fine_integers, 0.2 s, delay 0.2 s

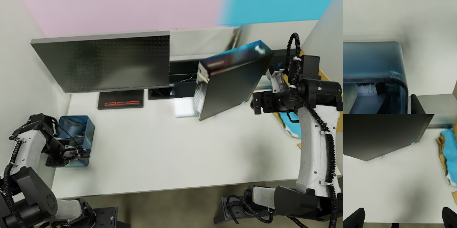R 278 -353 301, 48 1 -88, 1 -100 0, 94. L 216 393 79, -3 0 -100, -100 6 3, 24. Camera -86 -10 889, 51 -3 -86, -8 -100 -1
27771,-35268,30147,-30398,-71,-7701,9400,21622,39294,7885,21361,-22668,-292,2401

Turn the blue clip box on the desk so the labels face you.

27768,-35263,30152,-30395,-72,-7702,9400,21642,39300,7862,21371,-22677,-308,1494
